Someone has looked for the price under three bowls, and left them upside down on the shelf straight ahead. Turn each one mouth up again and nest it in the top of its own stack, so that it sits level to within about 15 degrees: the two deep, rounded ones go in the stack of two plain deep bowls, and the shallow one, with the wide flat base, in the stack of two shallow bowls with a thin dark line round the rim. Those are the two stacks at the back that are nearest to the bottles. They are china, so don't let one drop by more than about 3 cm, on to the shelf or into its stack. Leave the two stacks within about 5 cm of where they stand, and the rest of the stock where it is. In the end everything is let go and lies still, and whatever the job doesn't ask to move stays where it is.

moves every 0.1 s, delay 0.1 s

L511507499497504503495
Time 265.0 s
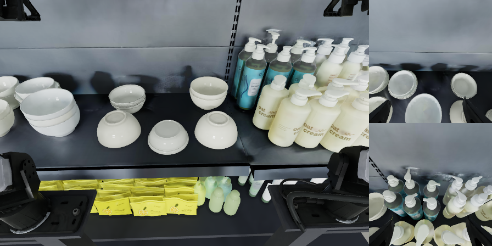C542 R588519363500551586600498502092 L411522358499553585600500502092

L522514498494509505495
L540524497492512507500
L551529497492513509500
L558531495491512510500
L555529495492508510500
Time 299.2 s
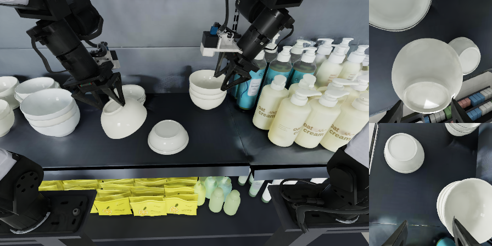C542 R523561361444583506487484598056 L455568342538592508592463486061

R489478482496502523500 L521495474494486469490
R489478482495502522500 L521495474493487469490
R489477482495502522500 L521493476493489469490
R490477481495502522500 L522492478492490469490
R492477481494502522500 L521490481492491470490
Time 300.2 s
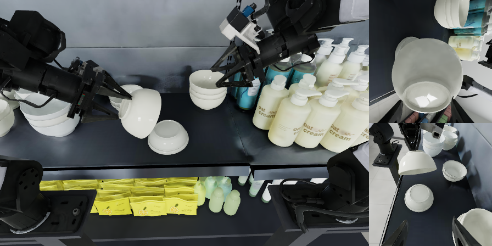C542 R518550348411546503496487599056 L466562334579556524557418506061

R496479480490499519500 L516486492491499478490
R497481480489499518500 L516487493491500479490
R497483483489499516500 L517486495491502480490
R498487484487498513500 L518486496491503481490
R497490486486498511500 L520485498491504481490
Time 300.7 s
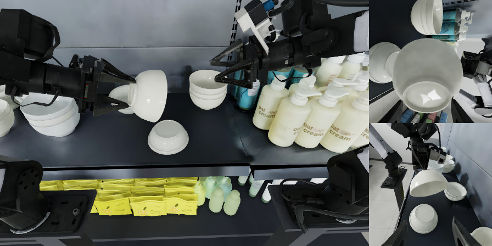C542 R516542342402520500498489599056 L471553339589534530534406505060

R497491488488498510500 L521486500490505482490
R496493489488498509500 L523485503490505483490
R496495490488498507500 L524484506490506484490
R493497491488499506500 L524485508491505486490
R491497493489499505500 L523487509491505487490
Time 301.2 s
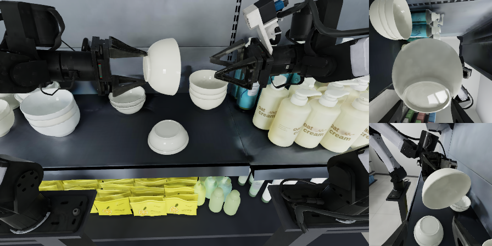C542 R515539339400506498497492600056 L480542346595512528512401499060

R487500496489499504500 L518489506494504490490
R484502499490500503500 L513491505495503492490
R482503501491502502500 L507493503497501494490
R481502503492503501500 L504494501498501495490
R481501505494504500500 L502496499498501497490
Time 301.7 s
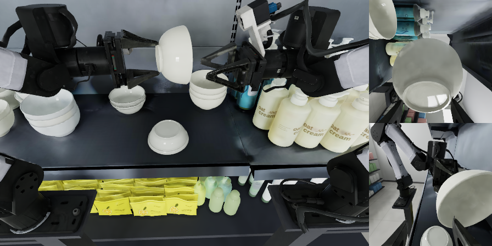C542 R509539336400501492492498600056 L485539349597502525502400501060

R481500506496504500500 L502498498
R485496507498505501500 L502499498
R487493508500505502500 L502499498
R491491509500504502500 L502499498
R494492508500504502500 L502498498
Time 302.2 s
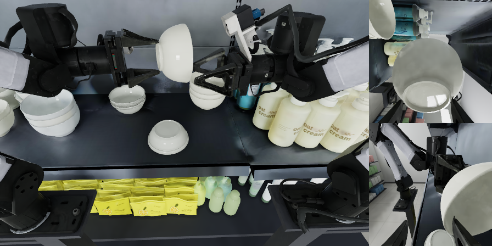C542 R504541335400502493493502600056 L486539349597502524502400503060

R495490508500503502500 L501498497
R496490507501503502500 L501498498
R496490506501503502500 L501498498
R496490506501503502500 L501498498
R496490506501502502500 L501498498
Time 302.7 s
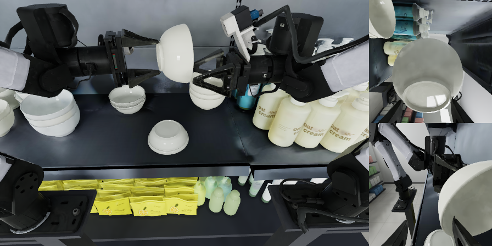C542 R504541336400502494494502600056 L486539349597502524502400504060

R496490506 L500498498
R496490505 L500498498
R496490505
R496490505501502502500
R496490505
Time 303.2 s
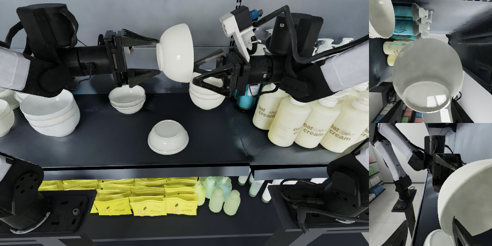C542 R504542336400502494494503600056 L486538349597502524501400503060

R496490505501502502500
R496490505501502502500
R496490505501502502500
R496490506
R497492505
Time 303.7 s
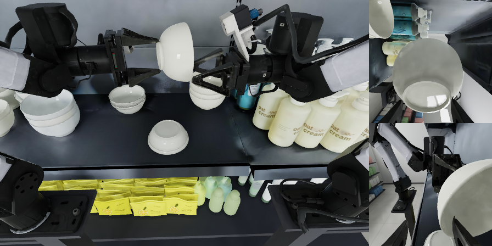C542 R503540336400501495495502600056 L486538349597501524501400503060

R499495503
R499497502
R499497502
R499497502
R499497501
R499497501
R499497501
R499497501
R499495504501500500478
R498494506501500500478
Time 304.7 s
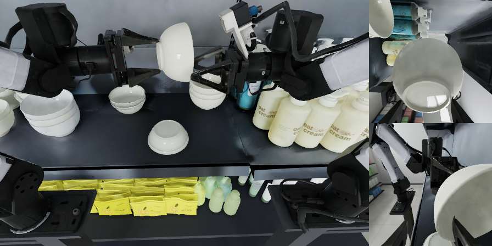C542 R503539337400501496496502600045 L486538348597502524501400503060

R499494508501500500489
R500499506
R500501503
hold
hold
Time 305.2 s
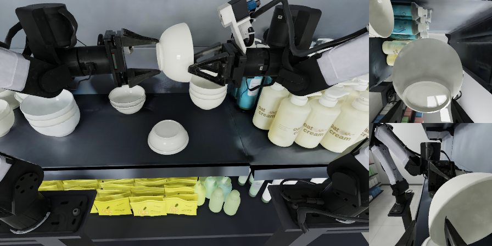C542 R502538338400500496496501600035 L486538348597501524501400503060

R501500501500500500466
R501500501500500500466
R501501501500500500488
L500499501503499500490
L500499501504499500490
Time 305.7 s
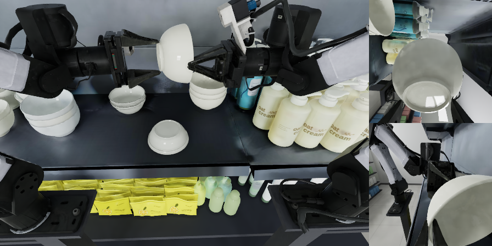C542 R502538339400500496496499600004 L486539348597502523500400506060

L500499501503499500490
L500499502503500500490
L500499502503500500490
L500499501503500500490
L501499501503500500490
L501499502503500500490
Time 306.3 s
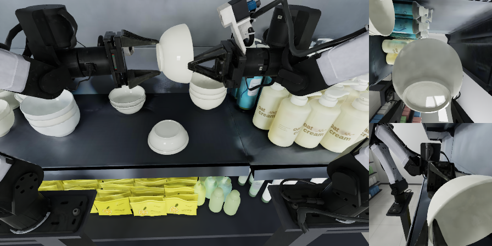C542 R502538339400500496496499600004 L486539348597501524500400506060

L500498502504500501490
L500499502504500501490
L501498502504500501490
L501498502504500501490
L500498502505500501490
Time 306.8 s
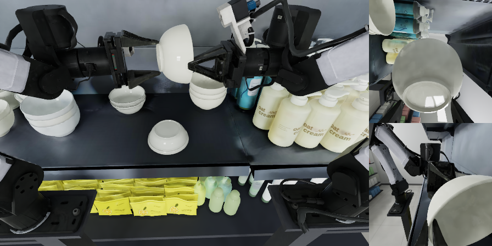C542 R502538339400500495495501600004 L486539348597502524500400507060

L500497502505500501490
L500498502505500501490
L500498502506500501490
L500497502506500501490
L500497502506500501490
L500498502506500501490
L500498502506500501490
L500498502506500501490
L500498502506500501490
L500498502506500501490
L500498502505500501490
L500498502505500501490
L500498501505500501490
L500498501505500501490
L500498501505500501490
L499498501505500501532
L498498501505500501532
R499499498 L490499499501500500519
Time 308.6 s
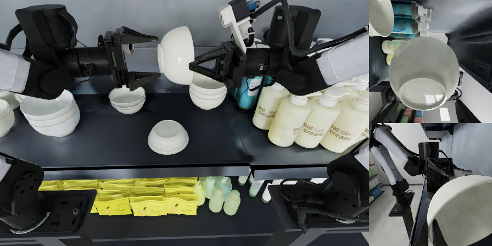C542 R503539339400501496496507600004 L486538347597501523501400498091

R498496497506499501497 L482500497495500499500
R501497498508500497497 L478503496496498502500
R503498500510502494497 L479508494497497506500
R505494508518505490497 L479510494503496511500
R506484517528506489497 L477506495510494514500
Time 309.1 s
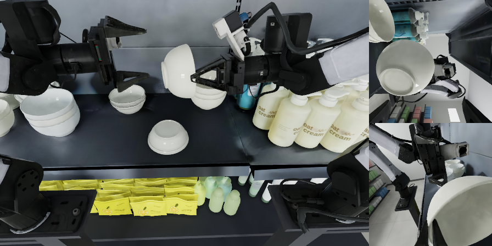C542 R504547339401515498501520598004 L478539346596506526508401494091

R506481525534504485497 L478498498519493516500
R506481530538502482497 L480490500525494517500
R506482532538498480497 L480491503526493519500
R507483534537495477497 L478494505525492521500
R508486535533493475497 L476494505524492522500
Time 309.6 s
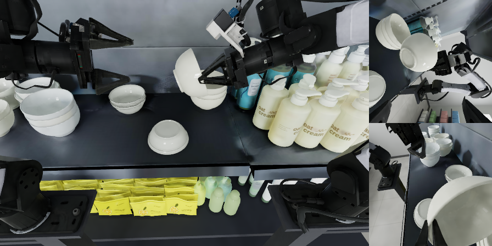C542 R510550347412546508511504599004 L470539342591521535532411469091

R509487535530491473497 L474494505523492523500
R509486535527489472497 L472493504522492525500
R510486534525488472497 L471494503520492526500
R509486533522488471497 L469494503519492527500
R509488532519488471497 L467495503518492527500
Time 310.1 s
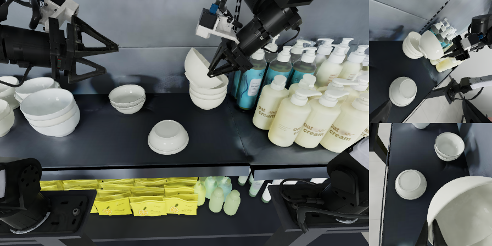C542 R517552358439578511503489599004 L460536340579536549560439448091

R508490531516488470497 L465495502516491528500
R507493529514488469497 L465495500515490528500
R505495526512489471497 L467497500512489526500
R504497524511491473497 L469499501510488524500
R502498519510492477497 L474500502506488520500
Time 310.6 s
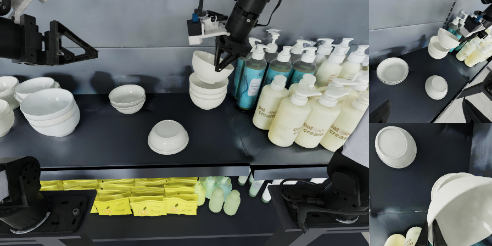C542 R523554366475596511492487599004 L449534339560547565579481441091

R500499516509492480497 L478501501503488516500
R498499512508492485497 L484502501500489511500
R497498509507493489497 L488503501499489507500
R495496506506493492497 L490503501497490503500
R494494505505493494497 L491503502496490500500
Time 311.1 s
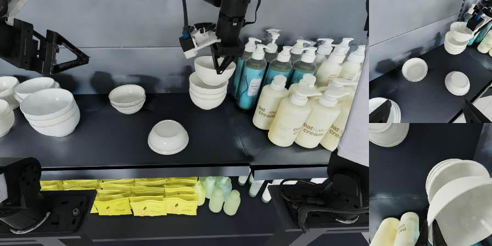C542 R524558369494599513487487598004 L444533339547550573583502444091

R492492504505494497497 L493503502495491498500
R492491503505494499497 L495503501495492496500
R492490503504494500497 L496502501495493495500
R492490502504494500497 L497503501494493495500
R491490502504494500497 L497503501494493494500
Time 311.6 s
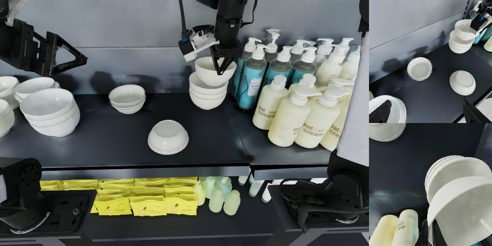C542 R525559370498599514486486598004 L443533339543551575584507447091

R492490502504494500497 L497503501494493494500
R491490502504493500497 L497503501493493494500
R491490502504493500497 L498504500493494494500
R491490502504493500497 L498503500493494494500
R491490502504493500497 L498503500493494494500
R491490502504493500497 L498503500493494494500
R493493501503494500497 L498503500493494494500
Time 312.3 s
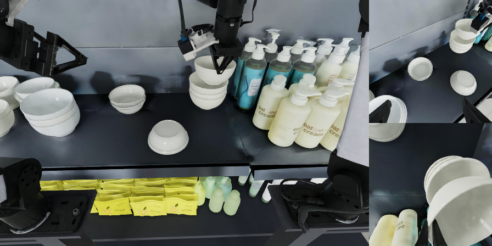C542 R524557370498599516485484598004 L443533339543551575585507447091

R497496501502496500497 L498503500493494494500
R499498501 L498503501494494494500
R499498501 L498502501495495494500
R499498501 L499502500496496495500
R499498501 L500501500497497496500
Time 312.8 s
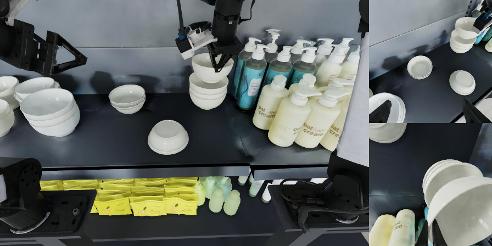C542 R523557370497599516482483597004 L443534339542552574586504449091

R499498501 L500501500497497496500
L500501500497497496500
L499501500497497497500
L499501500497497497500
L499501500498497497500
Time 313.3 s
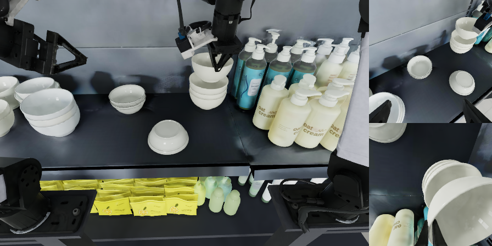C542 R523556370497599517481483597004 L443534339542552574586503449091

R497510501502500499497 L500501500498497497500
R496519502503501498497 L500501500497497497500
R497526500502501496497 L500501500497497497500
R504525494499502495497 L499501501498497497500
R506523496499503496497 L499501500498498496500
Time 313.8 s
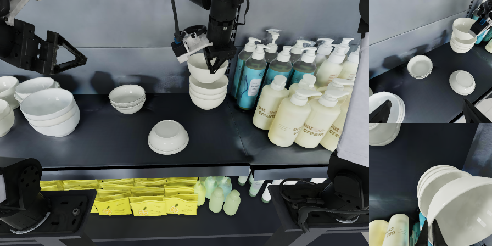C542 R520560372497598522479478595004 L442534339541552575586504450091

R506522497498503497497 L500501500498498496500
R507521495498503497497 L501501500498498496500
R506520495498502498497 L501501500498499497500
R506520495497502498497 L501501500498498497500
R505518494497502498497 L501501500498498497500
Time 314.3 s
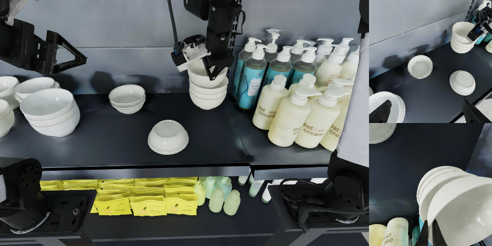C542 R520565372499597523479478595004 L442534339541552575587503450091

R504518495497502499497 L500501500498498497500
R504519494497502499497 L500501500498498496500
R504517494497502499497 L500501500498498496500
R504514494497502499497 L501501500498498496500
R503512494497502500497 L501501500498498496500
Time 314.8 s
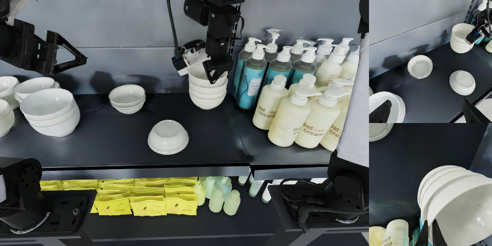C542 R521567372500597523479478595004 L442534339541552575586504450091

R503511494497502500497 L501501500498498496500
R503511494497502500497 L500501500498498497500
R503511494497501500497 L500501500498498497500
R503511494497501500497 L500501500498499497500
R503511494497501500497 L500501500498499497500
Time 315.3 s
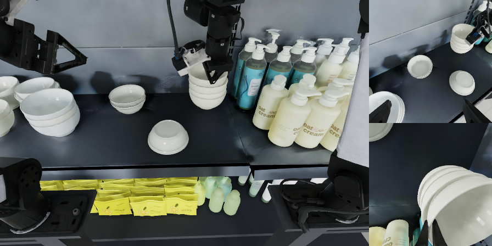C542 R521567372500597523480478595004 L442534339541552575587503450091

R503510494497501500497 L501501500498499497500
R503510494497501500497 L501501500498499497500
R503507495 L501501500498499498500
R503506496 L501501500498499498500
R503506496 L501501500498499498500
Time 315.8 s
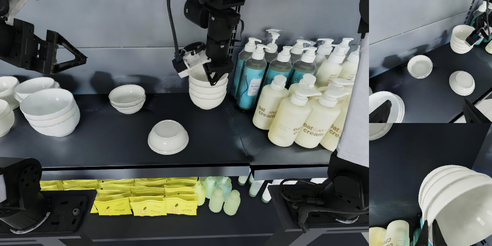C542 R521569372501598522480478595004 L442534339541552575587503450091

R502505496 L500501500498499498500
R501504496 L500501500498499498500
R501504496 L500501500498499498500
R502504497 L501501500498499498500
R502504497
R502504497 L501501500498499498500
R501504496 L500501500498499498500
R501504496 L500501500498499498500
R501504496 L500501500498499498500
R502504496
R502504496
R501504496
R501504496
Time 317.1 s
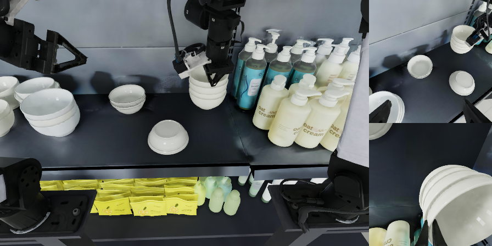C542 R521569372501597522480478595004 L442534339541553574587502450091

R501504496
R500503497
R500503497
R500503497
R500503497
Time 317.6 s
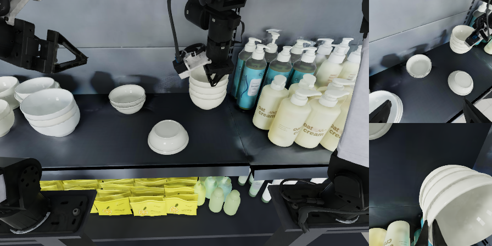C542 R521569372500597523480478595004 L443534339542553574587500451091

R500503497
R500503497
R500503497498500500540
R500503497498500500540
R500501498499500499540
R501499500500501499540
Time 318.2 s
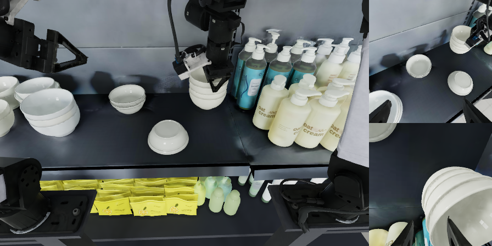C542 R521570371499598521480479596046 L443534339542553574587500451091

R502496500500501499540
R502492500500501499522
R501481498501501499507
R500468498
R493463498504508502500
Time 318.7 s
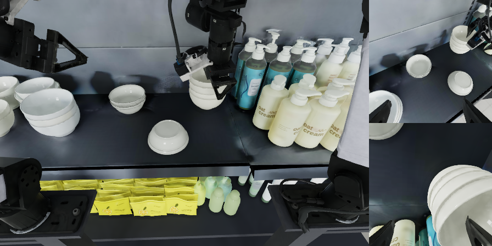C542 R523568368502599516480485597091 L443534339542553574587500451091

R486464497504514503500
R475476488503524504500
R467489483502531504500
R462504479499537503500
R462512478498541503500
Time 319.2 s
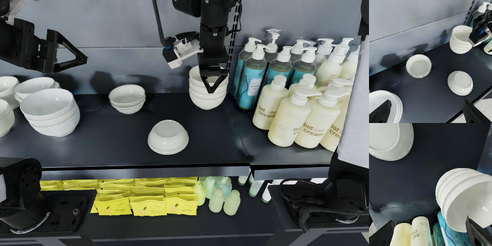C542 R513562359502599514504486599091 L443534339542553574587500451091

R462513479498543503500
R462511479498543504500
R460510480498543505500
R461511479497544505500
R464513481497541505500
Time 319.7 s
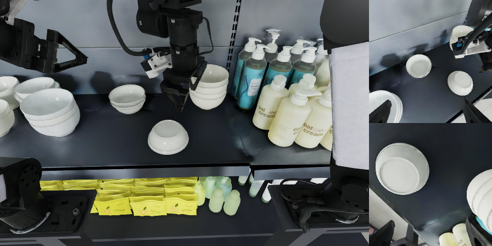C542 R498569349505600506550492586091 L443534339542553574587500451091

R467514483497539504500
R473514488498533503500
R476514493499529503500
R482513498500522503500
R487512501501517503500
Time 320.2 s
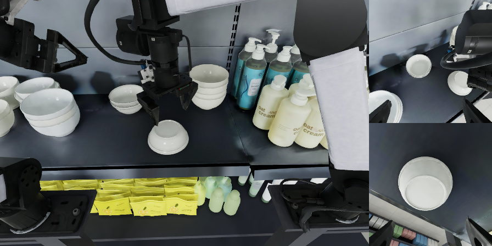C542 R489575342502600499579499561091 L443534339542553574587500451091

R492511502501512501500
R498512500500509499500
R499509501500505498500
R500507501501503498500
R499506502501501498500
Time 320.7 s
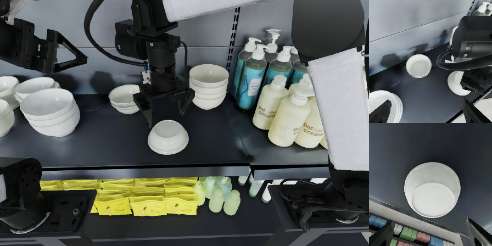C542 R488577342499600498585502552091 L443534339542553574587500451091

R500506502502501498500
R499505503
R500505503502500497500
R499504503
R499504503
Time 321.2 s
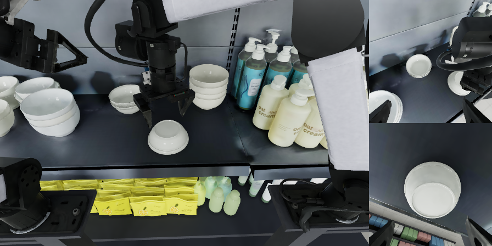C542 R488578341500600498586501552091 L443534339542553574587500451091

R498504503
R498503503
R498503503
R498503503
R498503503
R498503503
R498503503
R498503503
R498503503
R498502504
R498499505
R498496505
R498496504
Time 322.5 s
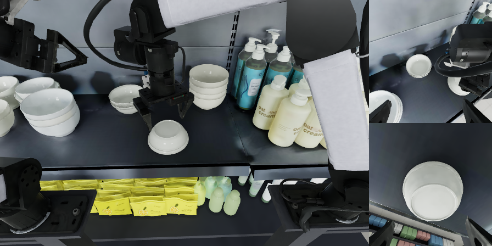C542 R487580341501600498585500552091 L443534339542553574587500451091

R499496504
R499497504
R499497504
R499497504
R500503506
R501508507
R503512507
R505513505
R508515502
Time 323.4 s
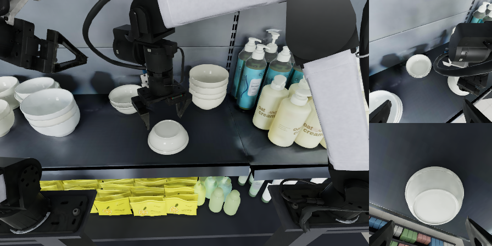C542 R486580342499600499585501552091 L443534339542553574587500451091

R507515502
R507515502
R507516502
R507516502
R507514501
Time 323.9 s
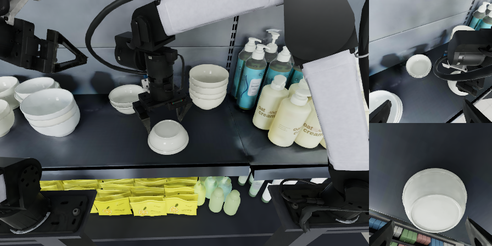C542 R486584342499600499585501552091 L443534339542553574587500451091

R507511501
R507508502
R506507502
R506507502
R506507502
R506507502
R506507502
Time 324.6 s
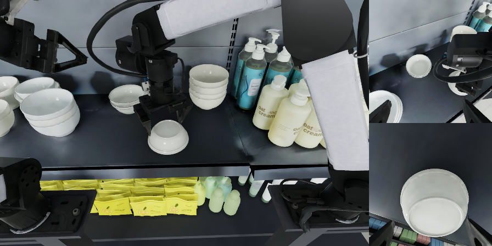C542 R486585342500600499585500552091 L443534339542553574587500451091

R506505502
R504503502
R503502502
R503502502
R503502502
R503502502
R503502502
R503502502
R503501502
